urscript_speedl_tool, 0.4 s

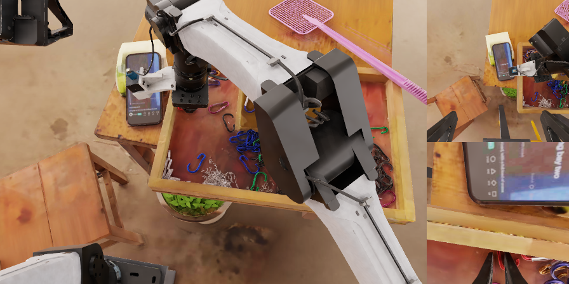R -92 540 319, -17 99 -3, -2 3 100, 15. L -236 248 261, 7 87 48, 99 -1 -13, 95. Camera 554, -7 92 40, 100 8 0

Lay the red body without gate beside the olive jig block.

speedl(in_tool([0.002, 0.000, -0.004, 0.00, 0.00, 0.01]), a=5) # right
rq_move(255) # right
speedl(in_tool([0.000, 0.000, 0.000, 0.00, 0.00, 0.00]), a=5) # left
rq_move(0) # left
